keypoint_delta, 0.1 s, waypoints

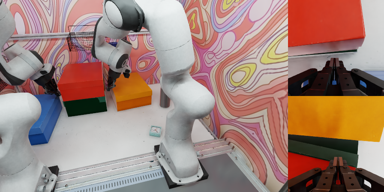R -228 489 910, -41 91 9, 31 23 -92, 1. L -526 489 843, 30 91 27, 15 23 -96, 1. Camera 644, 0 52 86, 100 0 0

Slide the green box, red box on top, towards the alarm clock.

R501514500502502497499500505 L500515498499499506501501497
